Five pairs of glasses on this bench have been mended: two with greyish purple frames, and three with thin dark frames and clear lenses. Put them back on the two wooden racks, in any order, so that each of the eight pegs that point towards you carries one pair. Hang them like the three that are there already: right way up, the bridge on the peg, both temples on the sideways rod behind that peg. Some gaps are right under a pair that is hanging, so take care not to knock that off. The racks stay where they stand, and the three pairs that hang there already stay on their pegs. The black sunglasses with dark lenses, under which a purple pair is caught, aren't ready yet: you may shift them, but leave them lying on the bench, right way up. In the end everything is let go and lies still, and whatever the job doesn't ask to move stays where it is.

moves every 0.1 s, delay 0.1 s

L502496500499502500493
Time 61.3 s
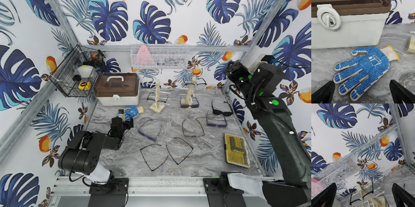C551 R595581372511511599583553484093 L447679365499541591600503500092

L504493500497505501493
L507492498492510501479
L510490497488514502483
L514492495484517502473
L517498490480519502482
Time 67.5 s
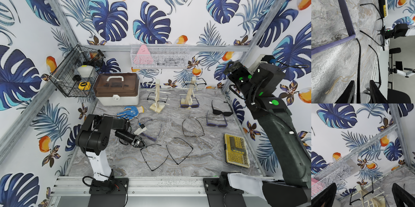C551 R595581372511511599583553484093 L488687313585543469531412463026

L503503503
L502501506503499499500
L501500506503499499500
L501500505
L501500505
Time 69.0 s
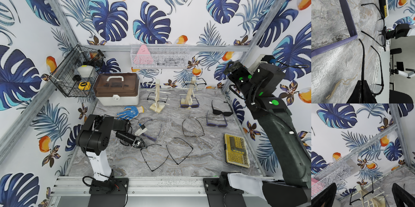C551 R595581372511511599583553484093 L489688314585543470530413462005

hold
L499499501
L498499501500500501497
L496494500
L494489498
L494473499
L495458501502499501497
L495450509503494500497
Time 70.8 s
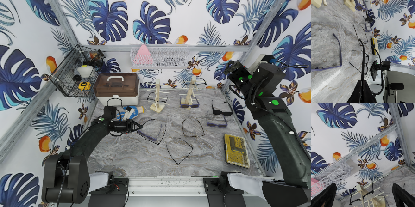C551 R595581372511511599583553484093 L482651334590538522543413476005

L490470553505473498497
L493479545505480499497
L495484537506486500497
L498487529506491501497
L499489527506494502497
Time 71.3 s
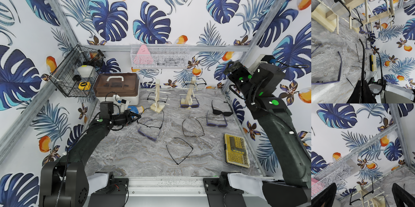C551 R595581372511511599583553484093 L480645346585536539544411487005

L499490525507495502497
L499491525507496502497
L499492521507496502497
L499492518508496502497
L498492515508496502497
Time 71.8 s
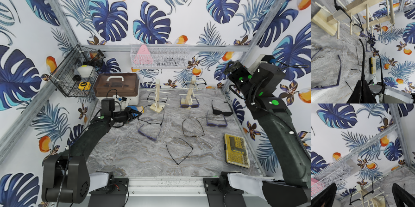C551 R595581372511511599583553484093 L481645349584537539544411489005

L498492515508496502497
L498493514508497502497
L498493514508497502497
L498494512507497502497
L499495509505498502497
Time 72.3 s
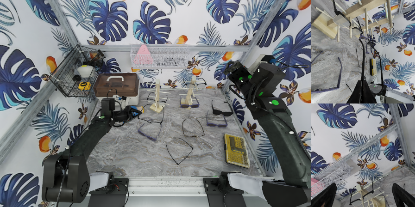C551 R595581372511511599583553484093 L480644351583536543545412486005

L499495506504499501497
L500497503
hold
hold
hold
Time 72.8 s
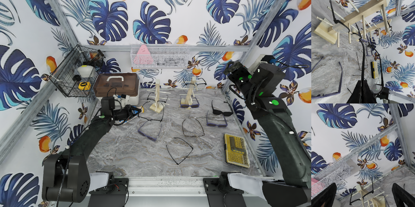C551 R595581372511511599583553484093 L480643353582535545546413483005

L500502499
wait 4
L501500503498500500497
L502499507497500499497
L504494519496500499497
L507489528496500499497
L509487535497500499497
L509488537497500499497
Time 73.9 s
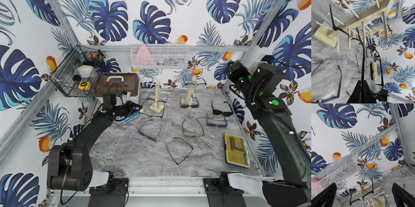C551 R595581372511511599583553484093 L482641360583535544546413484005

L509493537495499500497
L508495538493499501497
L508500536490499502497
L508504535487499503497
L507510529485499503497
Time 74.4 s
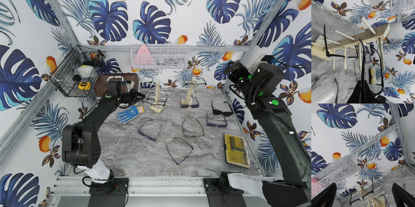C551 R595581372511511599583553484093 L486636379583538542546412487004

L506514524484499503497
L505516521484499503497
L504516519484499503497
L503514512487499503497
L503515508488499503497
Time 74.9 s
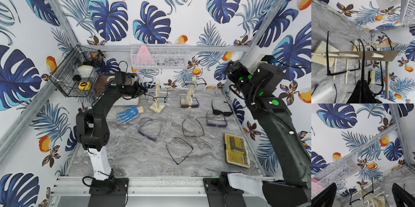C551 R595581372511511599583553484093 L488639391582545537549413499004

L502514506490499502497
L503512508492499502497
L502512508492499502497
L501511505493499501497
L501511503494499501497
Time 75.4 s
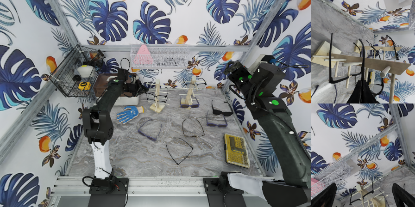C551 R595581372511511599583553484093 L489641396581548534550414504004

L501512501494499501497
L501513503495499501497
L501513504495499501497
L501511502495499500497
L501508501496499500497
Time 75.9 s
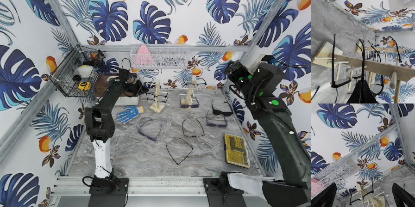C551 R595581372511511599583553484093 L489644397580550533551414507004

L501505499496499500497
L501505499497500500497
L501505499497500500497
L500504499497500500497
L500504499
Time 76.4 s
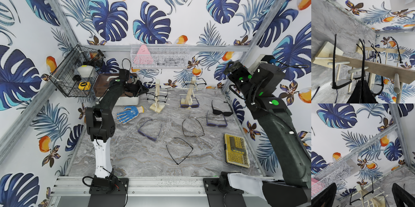C551 R595581372511511599583553484093 L489645397580550532551414508004

L500503499
L501502499
hold
hold
hold
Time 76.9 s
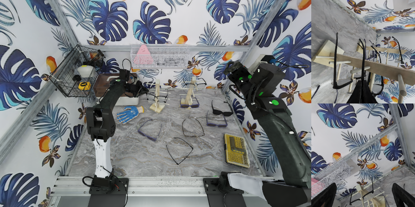C551 R595581372511511599583553484093 L490646397580551531551414509004

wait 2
L500500500500500500540
L500500500500500500540
L499500500500500500531
L500500500500500500505
hold
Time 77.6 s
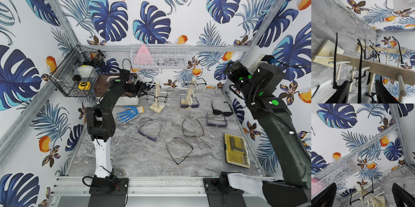C551 R595581372511511599583553484093 L490646397580551531551414509047

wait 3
R500500498 L499498500
R500500496 L498497500
R500505495499499501500 L494494499
R500510493498497502500 L490491499501500499500
R499522489495494504493 L485487494
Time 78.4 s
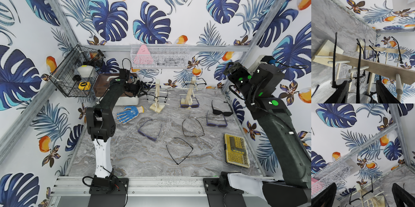C551 R595583372511512599583553484093 L490645396580551531551414510047

R497531486492490506493 L480482491502500500500
R496539485490488507488 L479482484
R493543485489486508491 L482481477502501500500
R491542486490486508495 L487479471503502500500
R489542486490485508491 L493480476503503499500
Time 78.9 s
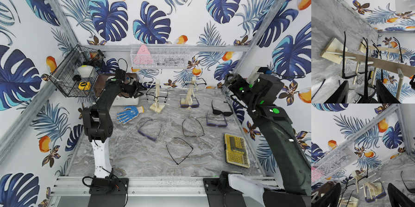C551 R596598366498525597581557486078 L483644393579553531551415513047

R489541486490484508492 L496484484503502499500
R489539485491484507500 L497488490503502499500
R489539485491484507492 L497491491
R488540484491483507492 L497490492
R488538484491484506495 L497490492
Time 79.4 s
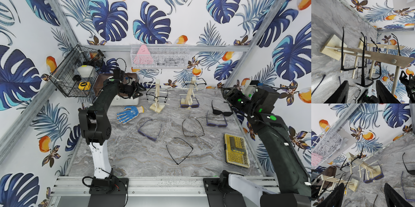C551 R595616361481537591577563490063 L483643390580552531551415511047

R489539485491484507491 L497490493
R488539485490484507491 L498491495
R489541486490484507500 L500495497
R490531490492487505500
R491535490491487506492 L501503500
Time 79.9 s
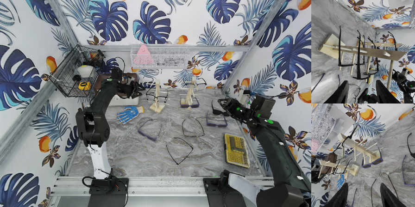C551 R593630356466545582573568493054 L482639389580551531551414508047

R492537488491486506492 L500503501
R493545486489485507500 L500502501
R492535488491488506500 L500502501
R491534487492487507492 L500502501
R490534485492486507492 L500502501
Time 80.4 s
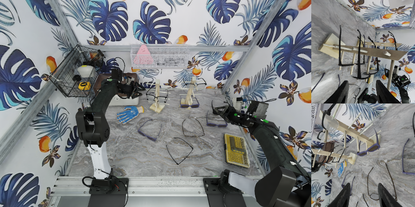C551 R592644353451552571568573494043 L482639388580551531551414509047

R492541484490486508495 L500502501
R491547481488485509491 L500502501
R490545480489484509491
R490540480491484509500
R489536481493486508494
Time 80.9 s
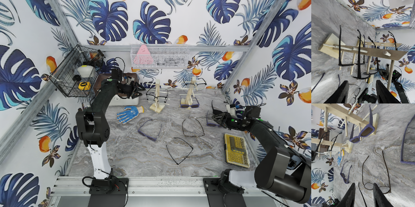C551 R591660349439556557564577493031 L482639388580551531551414509047

R490530483494488508495
R491524485496489507500
R492520488496491507500
R493511491498494506500
R494508493499496505500
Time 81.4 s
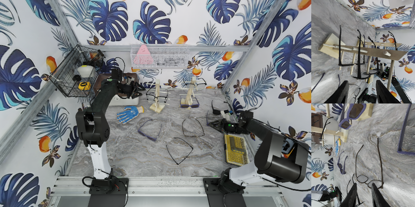C551 R590672345430556544561579495026 L482639388580551531551414509047

R495507495499497504500
R495510495498498505500
R496511495498498505500
R496510495499498504500
R496509496500498504500
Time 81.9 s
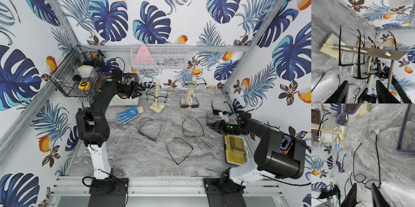C551 R589675344429556542561579496026 L482639388580551531551414509047

R496508497500499504500
R496506497499499504500
R496503497499499505500
R496501497499499505500
R496501497499499505500
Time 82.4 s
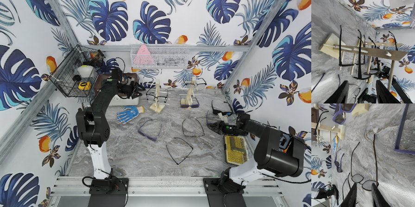C551 R589677344429556542561579497026 L482640389580551531551414509047

R496500497499499505500
R496500497499499505500
R497500497499500504500
R498500497498500503500
R498500497
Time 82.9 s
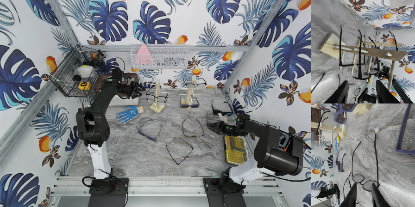C551 R589677344427554542558581497026 L482640389580551531551414509047

R498500497
hold
hold
hold
hold
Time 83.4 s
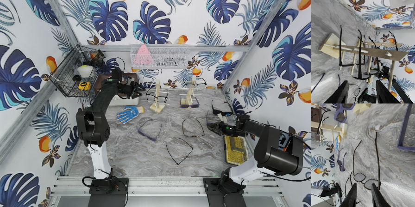C551 R588677343426554541557582496026 L482640389580551531551414509047

hold
R500506501
R499512501500500498500
R498521503
R497526504
R499526506502500497500
R499520507503500496500
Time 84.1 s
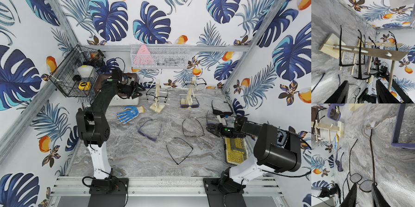C551 R588684342426554541556582494026 L482640389580551531551414509047

R497515507503500496500
R496512507503500496500
R495511505502500497500
R495511504501500497500
R496511504501501497500
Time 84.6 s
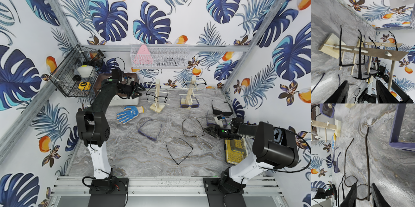C551 R586687343426553541557582497026 L482640389580551531551414509047

R495511504501501497500
R496511504500501497500
R498508505500501497500
R500506505500501497500
R501505504500501497500
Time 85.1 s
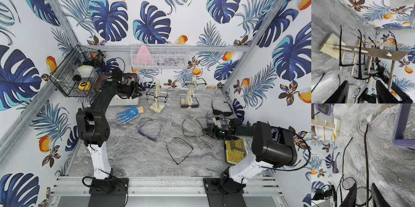C551 R584689343426553542557582497026 L482640389580551531551414509047

R501505503500500497500
R501505502
R501504501
R501502502
hold
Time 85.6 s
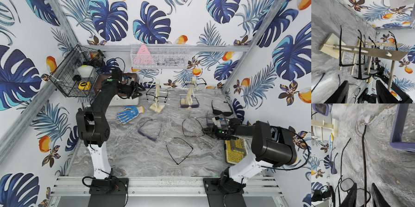C551 R584690344427555542559581497026 L482640389580551531551414509047

hold
hold
hold
hold
R500499500500500500475
R500499500500500500475
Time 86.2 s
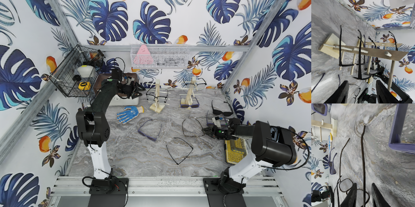C551 R584691344428555542559580497009 L482640389580551531551414509047

R500499500500500500492
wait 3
R501489502502500499497
R502478505503500499497
R501463504503501499497
R500451503503500499497
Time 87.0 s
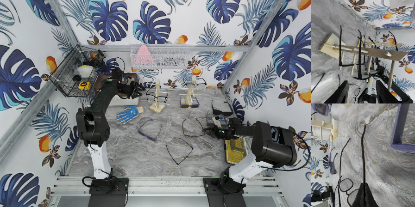C551 R584687344428555542560580498004 L482640389580551531551414509047

R490456499503501500497
R480467494502501501497
R466483489500502502497
R460493489501504502497
R464495495502506501497
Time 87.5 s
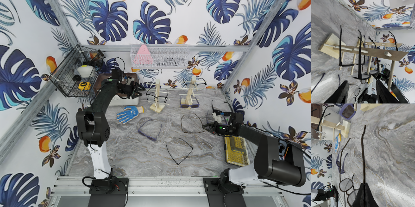C551 R575676341428555543561579500004 L482640389580551531551414509047

R466492503505508501497
R467488508508509501497
R464488508509509501497
R477487510508508501497
R478485512509509501497
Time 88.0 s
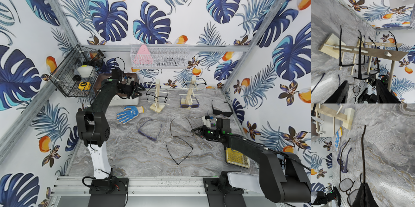C551 R559678337429555544561579499004 L482640389580551531551414509047

R474485512509510501497
R464486507510509501497
R474486508509508502497
R477486512509510502497
R474488513509511502497
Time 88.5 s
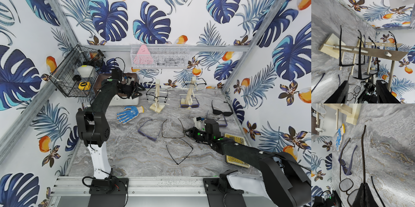C551 R546677336432555549563578499004 L482640389580551531551414509047

R464491509508510502497
R473493509506508502497
R476489512507510503497
R472482514509511504497
R461479512511510504497
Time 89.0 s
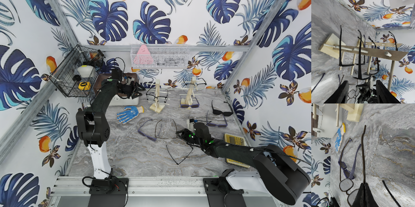C551 R534680334436557552565576497004 L482640389580551531551414509047

R467476513511508505497
R470477516511510505497
R471480515510511505497
R467481513509510504497
R473481511508508505497
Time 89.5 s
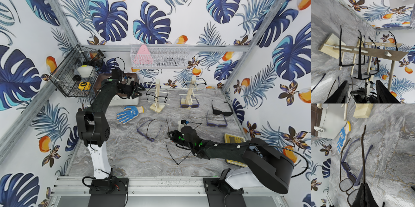C551 R518679333439555557566575499004 L482640389580551531551414509047

R480481516508509505497
R484484518508509505497
R483485517507507505497
R486484514506505505497
R492483516506505505497
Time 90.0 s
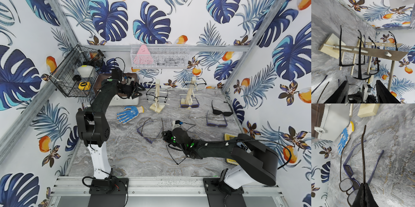C551 R512679335442554561567574498004 L482640389580551531551414509047

R496484517506504505497
R498486518505503504497
R499487519505503504497
R498486519505502504497
R499487518505502504497
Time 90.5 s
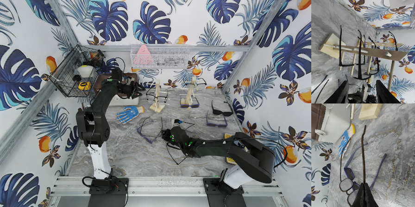C551 R511679338443553563566575497004 L482640389580551531551414509047

R498487514505501504497
R497486512505500504497
R496485510505500504497
R496485510505500504497
R496486510505501504497
